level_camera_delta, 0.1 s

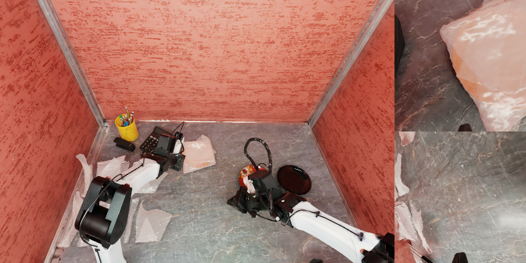R 135 773 315, -64 72 27, 66 69 -30, 0. L -75 787 517, 25 77 59, 92 -1 -38, 0. Camera 870, 1 76 65, 100 -2 0

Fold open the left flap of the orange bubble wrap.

R500500500 L505481521510496497500
